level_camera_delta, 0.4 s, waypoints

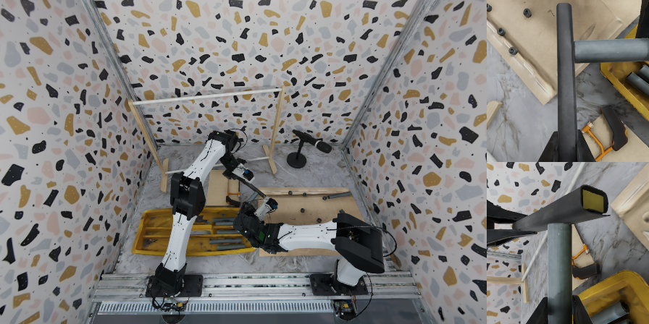R 25 757 393, -19 41 89, 55 80 -24, 19. L 15 736 503, 52 82 -22, -66 23 -72, 14. Camera 894, 1 77 64, 100 -1 0

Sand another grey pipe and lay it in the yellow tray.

R499499500501501500481 L530502464496512503486
